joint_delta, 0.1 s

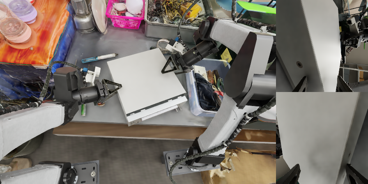R joints -11 117 90 -78 -40 -34, 350 -190 103, -7 66 -75, 27 -71 -65, 80. L joints -10 86 27 20 54 -48, 287 39 100, 31 -87 -37, -4 -40 92, 53. Camera 32 13 585, 43 -11 -89, -12 -99 6

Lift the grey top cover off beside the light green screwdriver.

R515488501461452500499 L490484520517528505499
